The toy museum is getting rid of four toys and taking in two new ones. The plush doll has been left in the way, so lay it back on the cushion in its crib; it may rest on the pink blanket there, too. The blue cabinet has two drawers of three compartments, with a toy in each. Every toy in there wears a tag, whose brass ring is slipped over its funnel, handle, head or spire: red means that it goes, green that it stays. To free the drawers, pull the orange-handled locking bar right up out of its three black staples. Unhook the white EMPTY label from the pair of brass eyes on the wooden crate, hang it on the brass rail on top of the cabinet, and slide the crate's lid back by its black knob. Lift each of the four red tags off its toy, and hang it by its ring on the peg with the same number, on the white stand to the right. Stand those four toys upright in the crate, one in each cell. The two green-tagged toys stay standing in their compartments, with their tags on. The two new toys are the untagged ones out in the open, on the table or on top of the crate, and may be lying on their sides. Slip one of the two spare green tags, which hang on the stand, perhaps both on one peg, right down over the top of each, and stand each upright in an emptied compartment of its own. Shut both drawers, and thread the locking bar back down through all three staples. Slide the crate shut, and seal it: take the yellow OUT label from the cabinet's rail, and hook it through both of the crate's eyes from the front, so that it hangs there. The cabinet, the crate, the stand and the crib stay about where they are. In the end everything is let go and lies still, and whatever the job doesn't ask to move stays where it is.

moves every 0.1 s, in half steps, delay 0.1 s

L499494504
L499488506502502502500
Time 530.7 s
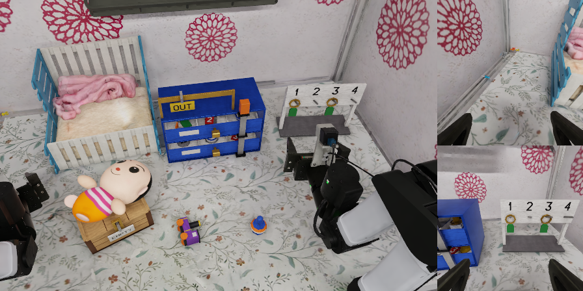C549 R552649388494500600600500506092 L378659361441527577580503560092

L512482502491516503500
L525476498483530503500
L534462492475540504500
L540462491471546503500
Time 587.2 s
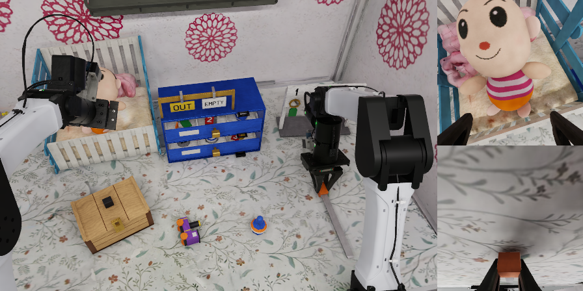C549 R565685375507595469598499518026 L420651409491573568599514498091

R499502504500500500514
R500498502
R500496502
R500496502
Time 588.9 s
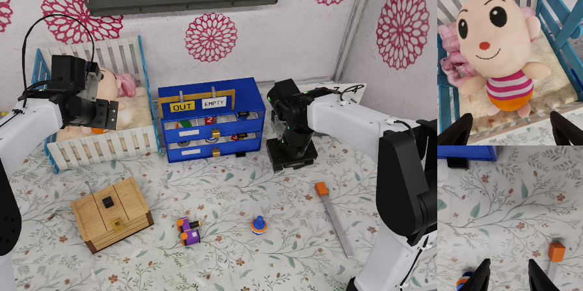C549 R537667379498597524598497521045 L420651409491573568599514498091

R421436545572512519500
R421432547573512521500
R421428547573512521500
R421424547575512523500
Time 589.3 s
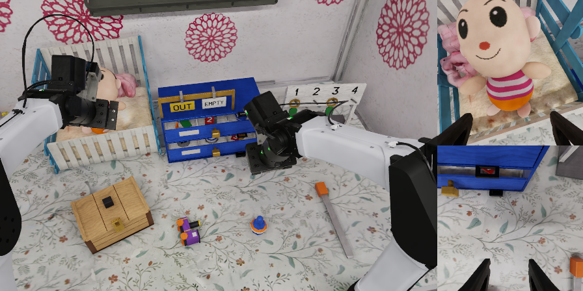C549 R522663381493585552598496521045 L420651409491573568599514498091

R419420545575512525500
R421426543573512523500
R421428543571510521500
R426430542569510520500
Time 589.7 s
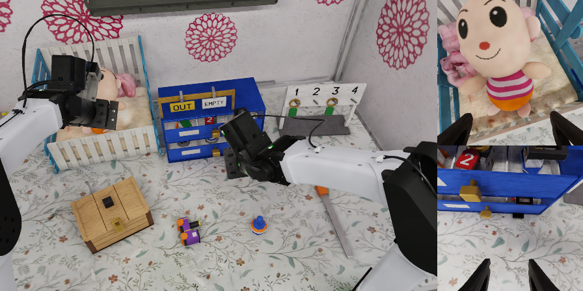C549 R510659382488569571598495521045 L420651409491573568599514498091

R435442535562508519500
R450448530552508515500
R471446539538508517500
R485446548529508517500
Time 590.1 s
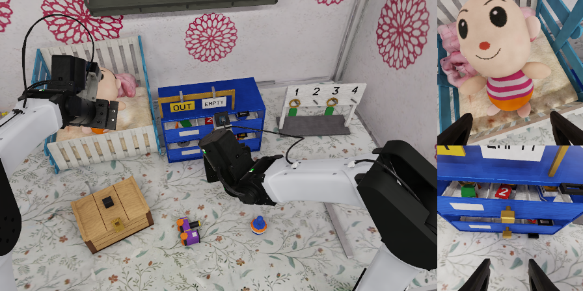C549 R499656384485551585598495520045 L420651409491573568599514498091

R495452550522508516500
R496456544518506515500
R499462540514506513500
R498468534512504512500
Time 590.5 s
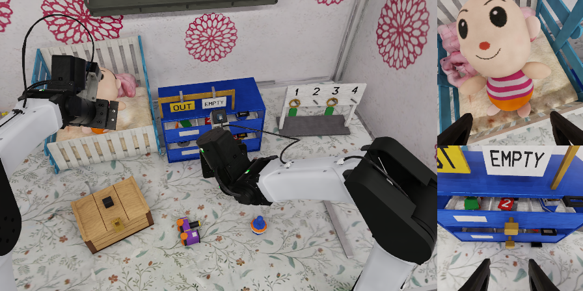C549 R498655388485546588598497518045 L420651409491573568599514498091

R497476530510504510500
R497480528510502510500
R495480528510502510500
R495474528510502510500
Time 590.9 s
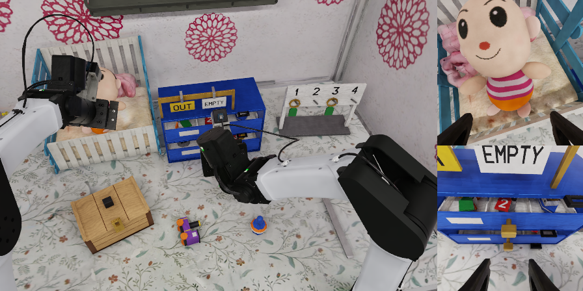C549 R498657389486546588598497517045 L420651409491573568599514498091

R496472524510502510500
R494468521510502510500
R494464521512502510500
R494464521512502510500
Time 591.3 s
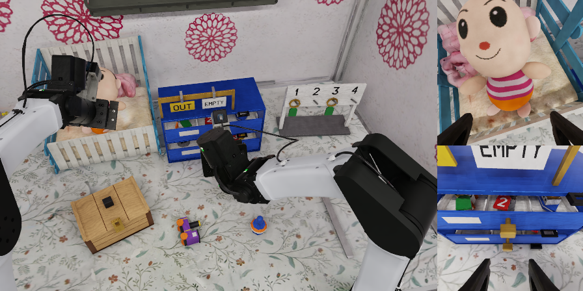C549 R498658389487547587598496517045 L420651409491573568599514498091

R494464521512502510500
R497468520510502510500
R498478514507500507500
R499488506
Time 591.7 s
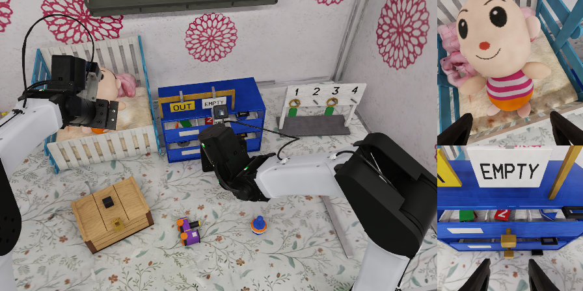C549 R498654392486542590599500516045 L420651409491573568599514498091

R498496500
hold
hold
hold
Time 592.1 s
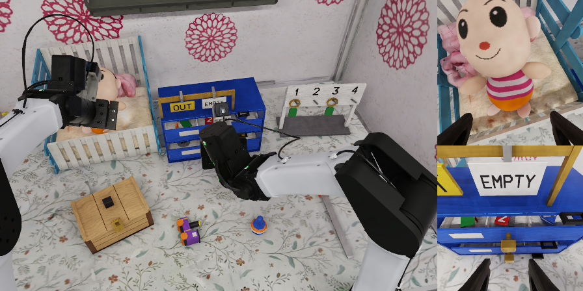C549 R498654392485541590599500516045 L420651409491573568599514498091

R496502497
R493504495498496502500
R490508508
R491512519
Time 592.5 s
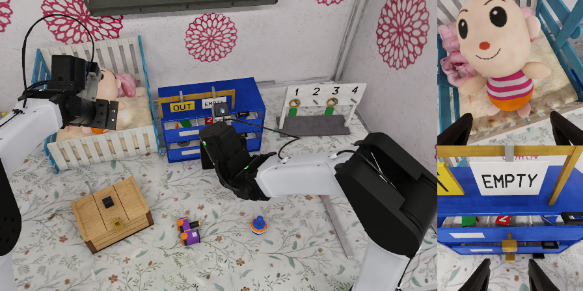C549 R497654392484542590598501517045 L420651409491573568599514498091

R491514527498498500500
R495516528
R498512524500500498500
R498510520
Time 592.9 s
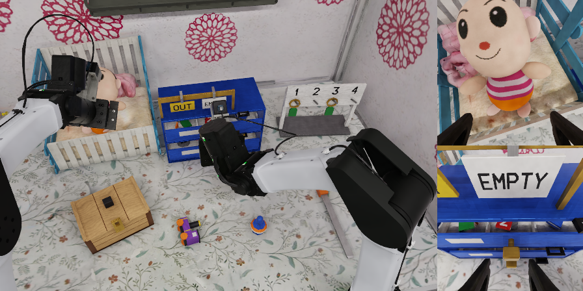C549 R496656396483542589598501518045 L420651409491573568599514498091

R498508514
R497508516
R499508516500502498500
R500508520
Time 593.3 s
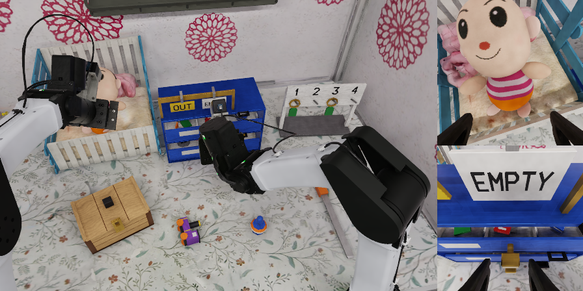C549 R496656398483542589598500518045 L420651409491573568599514498091

R501508514
R501508508
R499506504
R500506502
